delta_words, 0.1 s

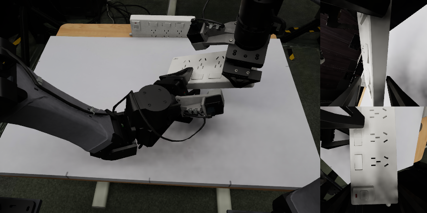R 161 373 362, 10 98 18, 33 -20 92, 88. L 60 432 369, 58 13 81, 31 88 -36, 56. Camera 552, -3 82 57, 100 4 0

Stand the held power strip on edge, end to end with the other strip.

R close 41 L left 11 down 11 away 2 tipnear 2 ccw 3 tipleft 2 open 1
